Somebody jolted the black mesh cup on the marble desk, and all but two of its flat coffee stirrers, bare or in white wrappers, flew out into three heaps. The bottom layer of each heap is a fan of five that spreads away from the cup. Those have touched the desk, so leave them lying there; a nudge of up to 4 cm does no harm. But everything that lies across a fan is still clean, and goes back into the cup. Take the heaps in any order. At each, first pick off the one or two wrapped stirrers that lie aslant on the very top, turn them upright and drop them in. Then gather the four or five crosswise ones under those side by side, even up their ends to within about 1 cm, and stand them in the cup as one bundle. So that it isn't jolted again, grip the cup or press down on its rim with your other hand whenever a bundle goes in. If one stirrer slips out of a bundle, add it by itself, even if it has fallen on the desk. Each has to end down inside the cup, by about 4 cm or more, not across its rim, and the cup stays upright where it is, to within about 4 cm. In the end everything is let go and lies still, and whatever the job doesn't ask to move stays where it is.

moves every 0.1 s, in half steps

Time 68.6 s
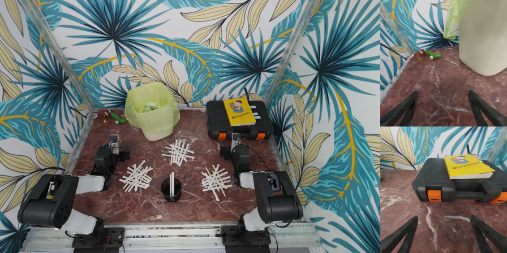C552 R556700377499538593600498502092 L409698373491534594599517504093

R498496494484506503460 L506492494499516498460
R495492489471510507460 L511486488499532496460
R491482478459516510460 L524478470498546494460
R486478467453518512467 L539474457498554494460
R483500445443520511476 L563480439496562493460
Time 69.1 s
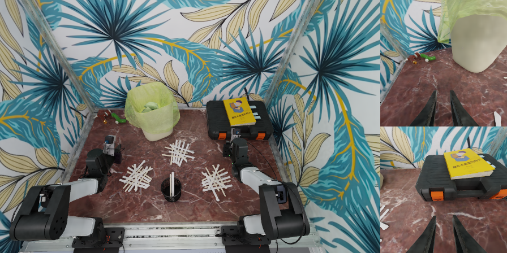C552 R553695376500550586600503498025 L411694369508533594598513487018

R484518426436522509492 L574488427494564494473
R492526433447518506500 L559500440493548496491
R493520429453518504500 L560504436493546496500
R493512429456520505500 L561504431492544494500
R487498437462518505500 L556502431493540496500
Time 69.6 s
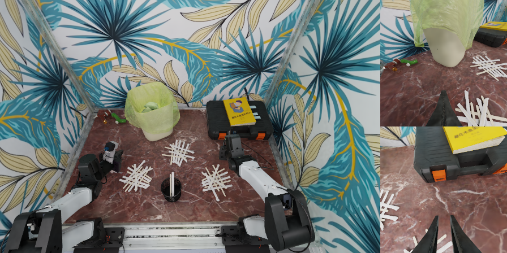C552 R549697365503574567599506489021 L421691358535533588591510460000

R485488438464518505500 L560498428494540495500
R488490433464518505500 L561502425494542495500
R487492431464518505500 L562508421492542494500
R487492429464518505500 L565506418490542495500
R487492429461518503500 L569506416490542495500
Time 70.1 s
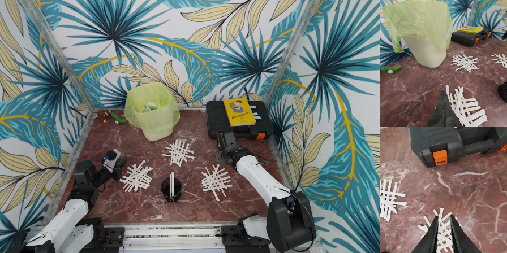C552 R544696355504586551598507480021 L430687345554531578580508441000

R485494429461518503500 L569508416490542495500
R485498429459518504500 L570514414490544495500
R484506427456518505500 L570514414488544495500
R485506431457516505500 L565512418490542495500
R483504432456516505500 L565512419490542495500
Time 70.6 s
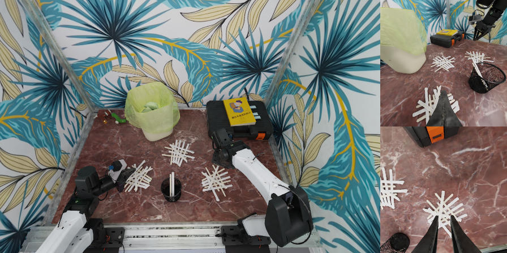C552 R540695346504595531595505470021 L443686331573529562563506423000

R484504434454516506500 L565514419490544495500
R486502441460514506500 L556512431491540497500
R490506447460514506500 L553512440493538496500
R491506450462512505500 L547510448494536495500
R493506456464510505500 L544508453496534495500
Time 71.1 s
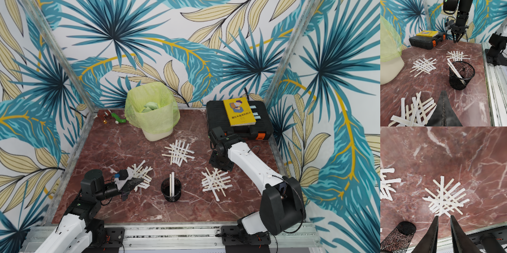C552 R536697339501599510592503462021 L453687320586529542544501410000

R495504464470508503500 L533504465497526497500
R500498471479506500500 L530500474501524496500
R501494477485504500500 L527498479503522495500
R505494482489502499500 L526498484503520495500
R505494484491502499500 L524498484505518494500
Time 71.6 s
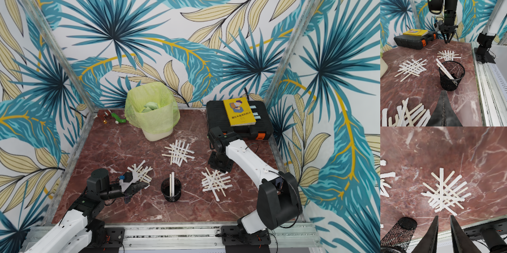C552 R535697337499600502592502460021 L458689317591529531533498406000

R506494486493502498500 L523496485505516496500
R505494488493502498500 L521496487505516496500
R504496493 L521496487505516494500
R503498497 L516494491505514494500
L512492490505510496500
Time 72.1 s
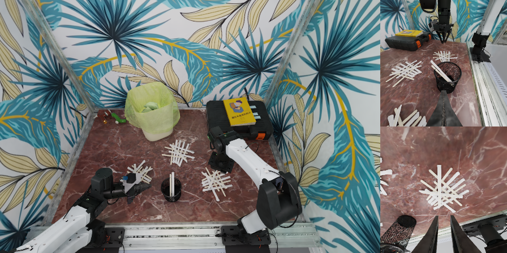C552 R535697335500600499591500460021 L461690315593528525527498404000

L508490491505508496500
L506492492503506497500
L504494493503506497500
L504494493503506497500
L504496493
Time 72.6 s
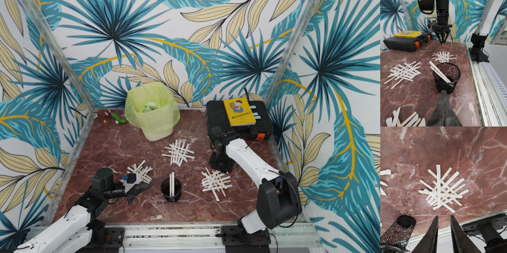C552 R536697335500600499591499459021 L462689315593527523525498403000

L503498495
L501500496
hold
hold
hold
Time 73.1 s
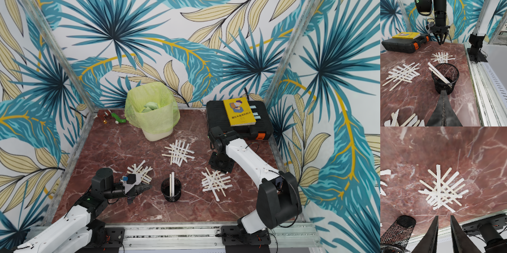C552 R536697335500600499591499459021 L462689314594526522523499403000

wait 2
R499520523502502499500 L523506501498496501500
R497540545502504499500 L546512501498492501500
R497540545 L542512506498490501500
R496552541 L541510523500480500500
R496556535507502502500 L542504533502476499500
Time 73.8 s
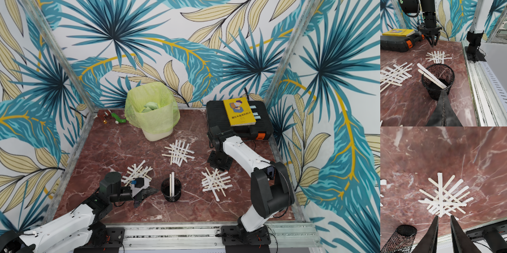C552 R535704341500600498590499457021 L470693311594529519520497402000

R497556526 L542498527503480497500
R500564515 L522496531505480496500
R499558511 L506494534505480494500
R499554509 L500496527505484496500
R500548506 L499500519501488498500
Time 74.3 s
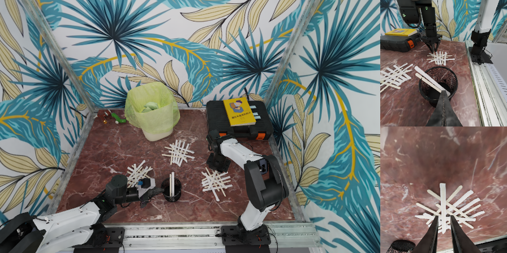C552 R535715343500600498590499456021 L474695313593529524525499403000

R499538504 L498500515501490498500
R501524502 L500506513501492498500
R500514500 L500512513499492498500
R501508498 L500514513499492498500
R503508495 L499516511499492498500
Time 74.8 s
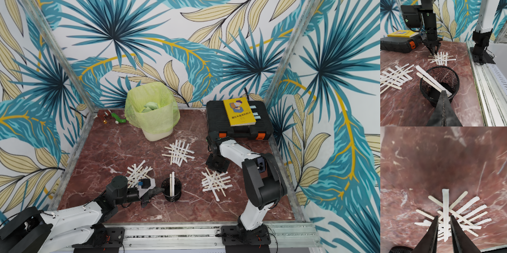C552 R535717345500600500590500456021 L474696313593526525526500403000

R504508493 L499522509498494501500
R504508493 L496526507494494502500
R504508493 L495526506493494504500
R503506495 L493528504492492507500
R501504498 L492528502490492507500
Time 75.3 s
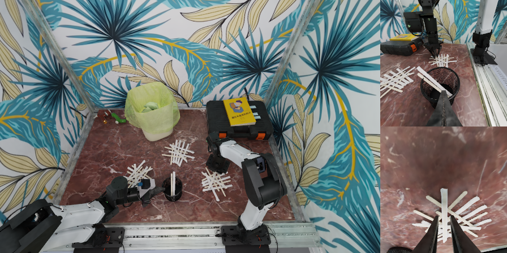C552 R535718344500600499590500456021 L475696314594523526526503403000

L492528502490492507500
L492528502488494508500
L492528502488494508500
L492526502488494508500
L494526500490496507500
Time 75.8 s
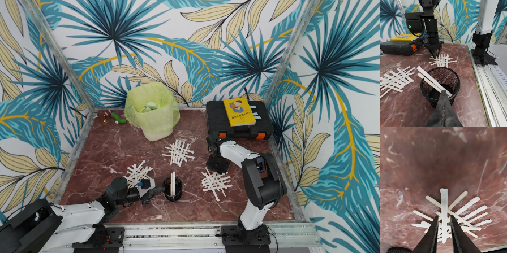C552 R535719344500600499590500456021 L475696314594523526527502404000

L494526500490496507500
L494524500490496507500
L494520500492496507500
L494522500492496507500
L494522500494496506500
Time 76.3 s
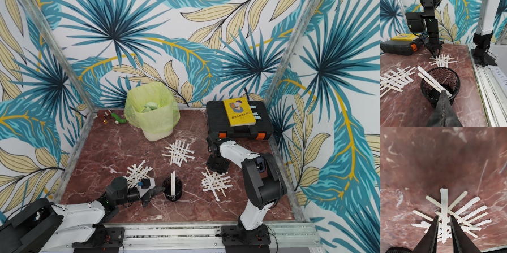C552 R535719344500600499590500456021 L475696314594523527527501404000

L494522500494498508500
L494520500494498506500
L494518500495498506500
L495518497494498506500
L495516497495498506500
L496516499495498506500
L494520500494498508500
L494520500494498506500
L494518500494498506500
L495520497494498506500
L495518497495498506500
L495520497494498506500
L494518500495498506500
L496516499495498506500
R501508502 L494516500495498506500
R504516505 L496516499495498506500
R504522505 L496518499495498506500
R502522506 L495518497495498506500
R500514506 L494516500495498506500
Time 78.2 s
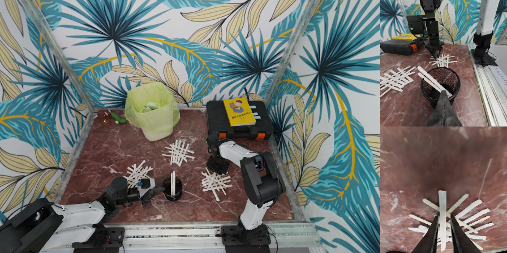C552 R536721344500600498590499456021 L475696314594523527527501404000

R499514504 L494514500495498506500
R501512502502500499480 L494516500495498506500
R501512502502500499480 L495518497495498506500
R500514500500500500493 L495520497494498506500
R500514500500500500494 L496518499494498506500
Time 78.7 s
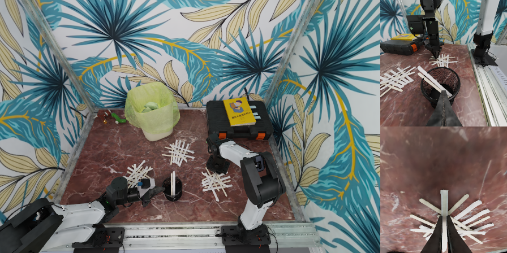C552 R536721344500600499590499456007 L475696314594523527527501404000

R500514500500500500494 L494518500495498506500
R500464500 L494518500495498506500
R500416500 L496518499495498506500
R499418502 L495516497495498506500
R499430504 L496514499495498506500
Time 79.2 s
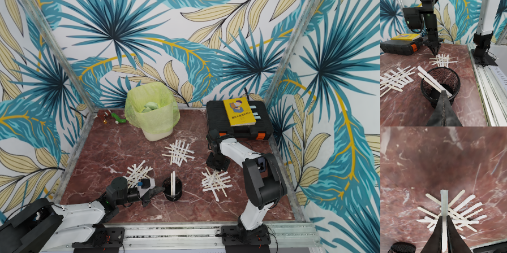C552 R535714345500600499590500456007 L475696314594523527527501404000

R503460495 L494514500495498506500
R504478493 L496518499494498506500
R500480500 L496520499494498506500
R499480502 L496520499494498506500
R498482507 L494518500495498506500
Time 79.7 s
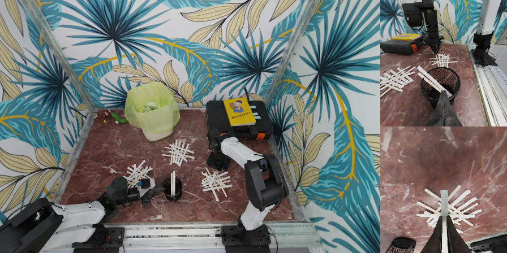C552 R536712344501600498590498456007 L475696314594523527527501404000

R498484507 L494516500495498506500
R497490505 L496516499495498506500
R499496502 L495516497495498506500
L495516497495498506500
L494516500495498506500
L494518500494498506500
R492472502511492501494 L494524500494498506500
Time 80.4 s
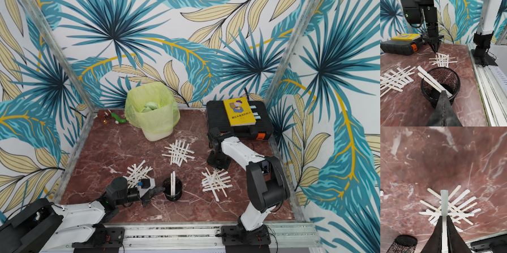C552 R536710344500600500590500456007 L475696314594523527527501404000

R485442505524486503494 L495528497494498506500
R483434505526484503494 L495528497495498506500
R474426504532480503494 L495526497495498506500
R466430500532476503494 L493524498494498506500
R470446499525478501494 L493526496492498509500
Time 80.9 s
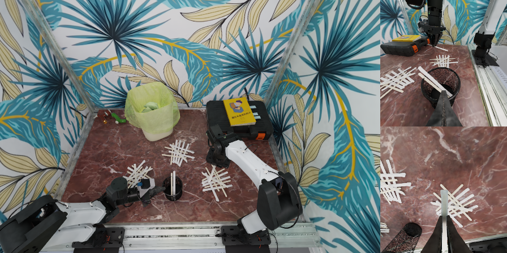C552 R532696345496598519594510466007 L475696315594521528528503404000

R466442498530478501494 L493526496492498509500
R460440500532478503494 L493526496492498509500
R463452501528480502494 L493528496492498509500
R457446503532480503494 L493526496492498509500
R451444504539480503494 L493526496492498509500
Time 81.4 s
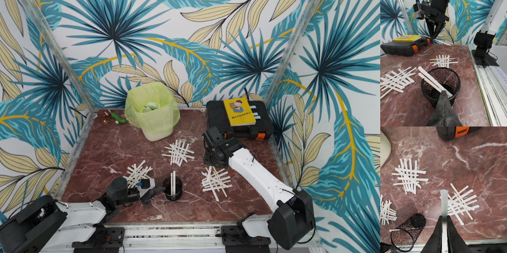C552 R526685342491594534597516481007 L475696315594521528528503404000

R454454506533482505494 L493526496492498509500
R449450503537482505494 L493528496492498509500
R444452502539480505494 L493528496492498509500
R451466502532484503494 L493526496492498509500
R446466500537482505494 L493526496492498509500
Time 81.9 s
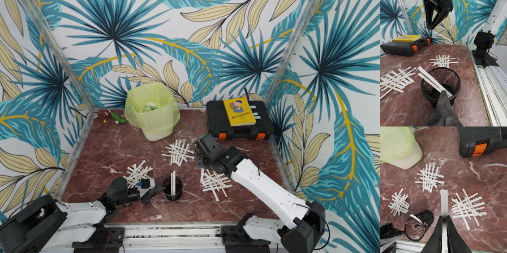C552 R516674340482584551598521498007 L475696315594521528528503404000

R443464498542482506494 L493526496492498509500
R428460489548476506494 L493526496492498509500
R421452487551474510494 L493526496492498509500
R421454488553476511494 L493528496492498509500
R423458488555478510494 L493528496492498509500
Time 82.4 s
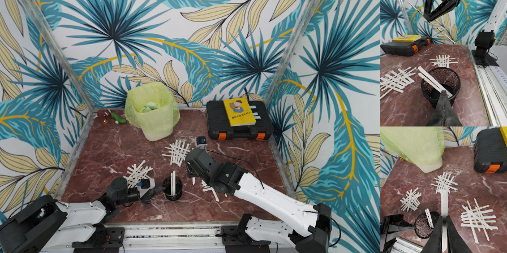C552 R504668334469568566595521522007 L475696315594521528528503404000

R424462485556478512494 L493528496492498509500
R426460485557478514494 L493526496492498509500
R430462482557478516494 L493526496492498509500
R431462479557478516494 L493526496492498509500
R436466474558478518494 L493526496492498509500
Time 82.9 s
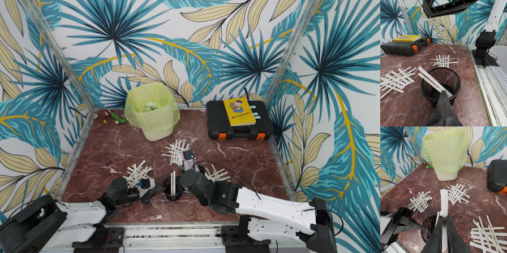C552 R492667327454546576588513546007 L475696315594521528528503404000

R441468470556476520494 L493526496492498509500
R443486469550480520494 L493528496492498509500
R443500469542482523494 L493528496492498509500
R457520475529490520494 L493526496492498509500
R473540481520496519494 L493526496492498509500
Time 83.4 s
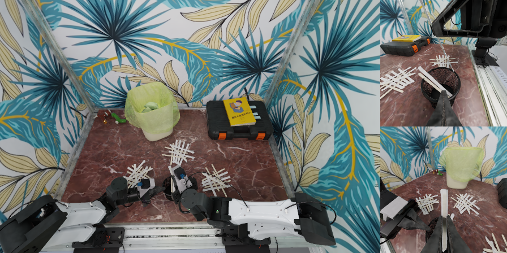C552 R484674320443527577581502559007 L475696315594521528528503404000

R487542485512500519494 L493526496492498509500
R492536488508500519494 L493528496492498509500
R492526488506500519494 L493526496492498509500
R493508492504500520494 L493526496492498509500
R493508490503498518494 L493526496492498509500
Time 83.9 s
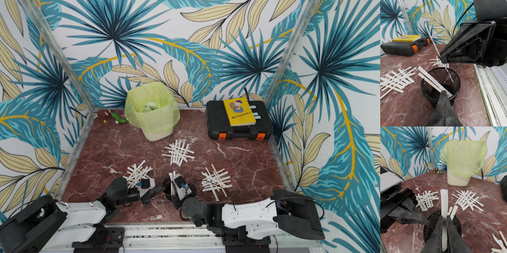C552 R484683319442523578581502559007 L475696315594521528528503404000

R495508491503498516494 L493528496492498509500
R495516489503498511494 L493528496492498509500
R497516489503498510494 L493526496492498509500
R497512490503498510494 L493526496492498509500
R497510490501498510494 L493526496492498509500
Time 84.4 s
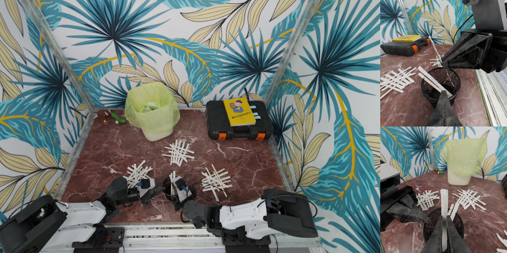C552 R484687318442521579581503559007 L475696315594521528528503404000

R497512490500498508494 L493528496492498509500
R499514490500498508494 L493526496492498509500
R499512490500498508518 L493526496492498509500
R500506492500498508518 L493526496492498509500
R498500492500498508514 L493528496492498509500
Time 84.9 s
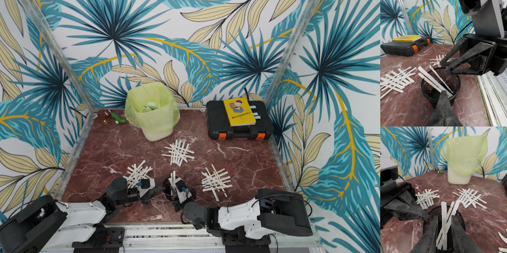C552 R484689318442521579581503559024 L475696315594521528528503404000

R498498492500498508500 L493528496492498509500
R500500494500498506500 L493526496492498509500
R500502492500498506500 L493526496492498509500
R500502494500498506500 L493526496492498509500
R499500496 L493528496492498509500
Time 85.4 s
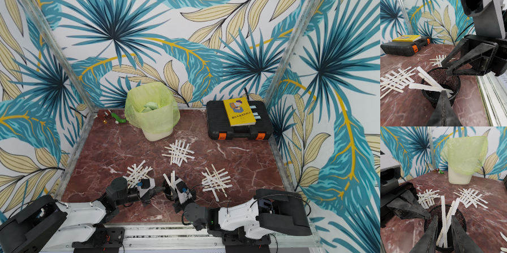C552 R484689317441520578580504560024 L475696315594521528528503404000

L493526496492498509500
R498496501 L493526496492498509500
L493526496492498509500
L493528496492498509500
L493528496492498509500
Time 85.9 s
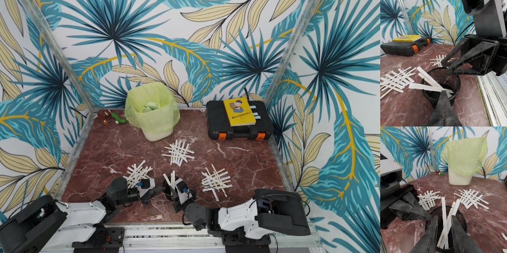C552 R483689317440518578580506560024 L475696315594521528528503404000

L493526496492498509500
L493526496492498509500
L493526496492498509500
L493528496492498509500
L493526496492498509500
L493526496492498509500
R529496491 L493526496492498509500
R558492484499500496500 L493528496492498509500
R574484482 L493528496492498509500
R567490494487496485500 L493526496492498509500
R559516507477494467500 L493526496492498509500
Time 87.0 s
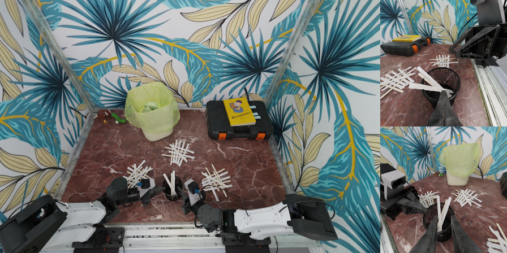C552 R493684315439518577579509561024 L475696315594521528528503404000

R555540515468488451500 L493526496492498509500
R553552517464484444500 L493528496492498509500
R553560515459480441500 L493526496492498509500
R553562511457476442500 L493526496492498509500
R551558510457472446500 L493526496492498509500
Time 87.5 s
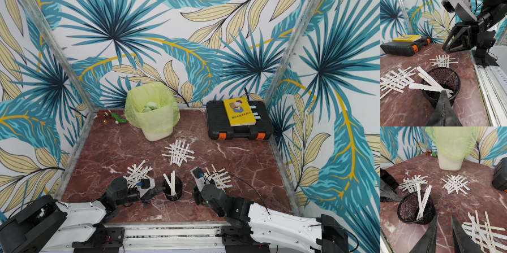C552 R505690323447549569580501560024 L475696315594521528528503404000

R548552506458470450500 L493528496492498509500
R544548507459468454500 L493528496492498509500
R540546507457466455500 L493526496492498509500
R538540509460466458500 L493526496492498509500
R535534512461466462500 L493526496492498509500
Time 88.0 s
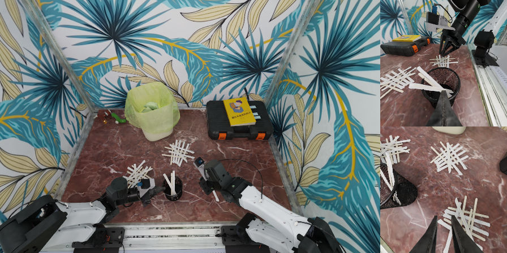C552 R517701330463580546574496567024 L475696315594521528528503404000

R533532513464468463500 L493528496492498509500
R534532515464470465500 L493526496492498509500
R534534515466470462500 L493526496492498509500
R536534514466472462500 L493526496492498509500
R524518503475478474500 L493528496492498509500
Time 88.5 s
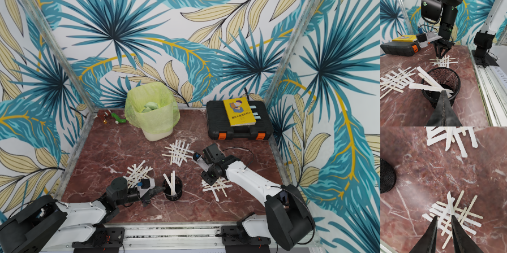C552 R523710335479595521565497576024 L475696315594521528528503404000

R523518501475480474500 L493528496492498509500
R525516499475482474500 L493526496492498509500
R525518505477486473500 L493526496492498509500
R523518501480488477500 L493526496492498509500
R522514496484490482500 L493528496492498509500
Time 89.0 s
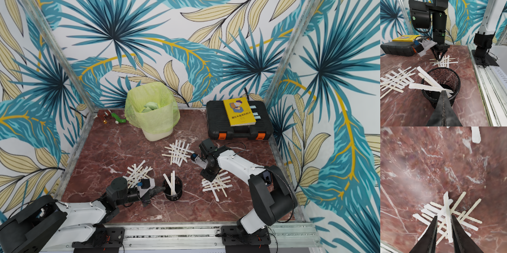C552 R525715337491599508558499581024 L475696315594521528528503404000

R518510497487492485500 L493526496492498509500
R516508497488492487500 L493526496492498509500
R516508497490492486500 L493526496492498509500
R515508500490494486500 L493528496492498509500
R514508498488494489500 L493528496492498509500
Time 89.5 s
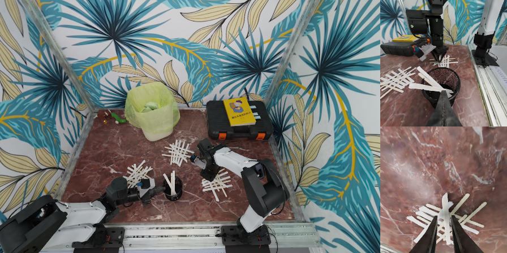C552 R526719338497600503556499583024 L475696315594521528528503404000

R511502497491494490500 L493526496492498509500
R511496495492494494500 L493526496492498509500
R511492495494496495500 L493526496492498509500
R509490495494496495500 L493528496492498509500
R509490495494496495500 L493528496492498509500
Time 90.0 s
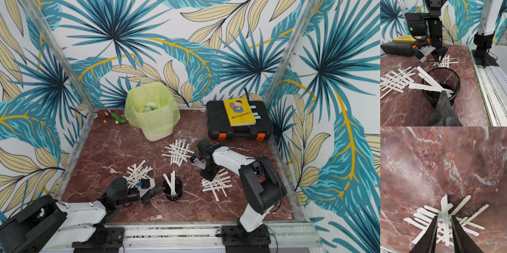C552 R527719338499600501555500583024 L475696315594521528528503404000

R509490495494496495500 L493526496492498509500
R507494496495498497500 L493526496492498509500
R506498494 L493526496492498509500
R505500494 L493526496492498509500
L493526496492498509500
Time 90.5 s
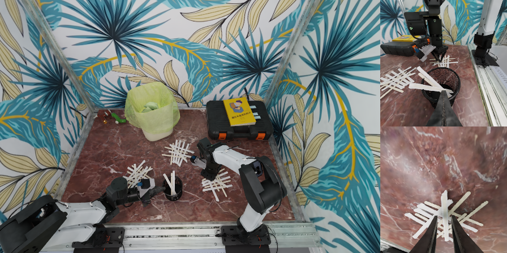C552 R528718337500600499554501584024 L475696315594521528528503404000

L493528496492498509500
L493528496492498509500
L493528496492498509500
L493526496492498509500
R499510502502496499500 L493526496492498509500
R499518504502492499500 L493526496492498509500
R499524504502492499500 L493526496492498509500
R501528502 L493526496492498509500
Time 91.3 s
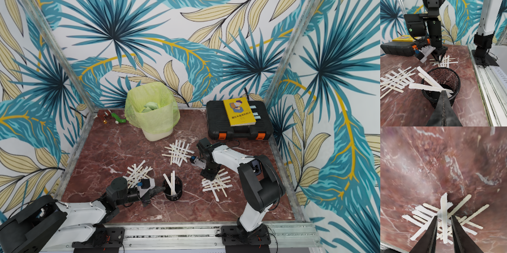C552 R527720338501600499552501585024 L475696315594521528528503404000

R501522498 L493526496492498509500
R503518495 L493528496492498509500
R503514495500500500477 L493528496492498509500
R503514495500500500477 L493528496492498509500
R505514494500500500491 L493526496492498509500
